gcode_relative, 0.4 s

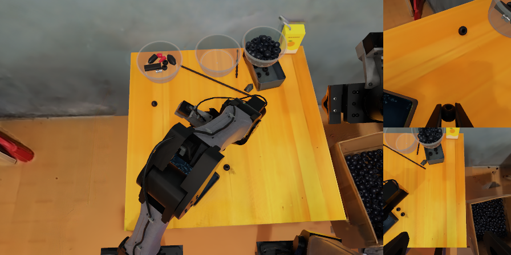R 274 -248 320, 50 0 -87, 0 -100 0, 92. L 349 59 50, 39 60 -70, 87 -49 7, 17. Camera 8 59 834, 40 0 -92, -4 -100 -2

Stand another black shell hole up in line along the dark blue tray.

T1 G91 G1 X0.0 Y0.0 Z0.0 A0.0 B0.0 C0.0 S92.0
T2 G91 G1 X-3.8 Y2.9 Z-18.1 A2.1 B2.2 C0.0 S13.3
